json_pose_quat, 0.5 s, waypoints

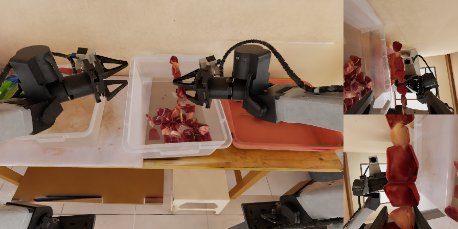R 305 -38 219, 34 91 -23, 0 -25 -97, 34. L 332 110 246, 46 -88 -11, -12 -18 98, 70. Camera -59 11 570, 61 -5 -79, -7 -100 2
{"right": {"position": [0.305, -0.038, 0.219], "rotation": [0.604, -0.778, 0.105, -0.139], "gripper": 0.034}, "left": {"position": [0.332, 0.110, 0.246], "rotation": [0.631, 0.736, 0.106, 0.221], "gripper": 0.070}}

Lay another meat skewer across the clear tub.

{"right": {"position": [0.315, -0.014, 0.263], "rotation": [0.678, -0.712, 0.118, -0.139], "gripper": 0.000}, "left": {"position": [0.332, 0.094, 0.264], "rotation": [0.673, 0.698, 0.155, 0.190]}}
